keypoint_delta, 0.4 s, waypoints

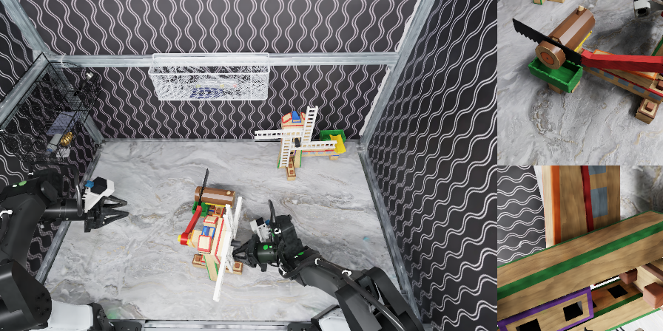R -52 810 302, -91 40 11, 38 91 -19, 0. L -357 680 382, 80 52 29, 35 -2 -94, 33. Camera 914, -1 79 62, 100 1 0

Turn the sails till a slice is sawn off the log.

R498501487498494509501503507 L500500500502500496498500504
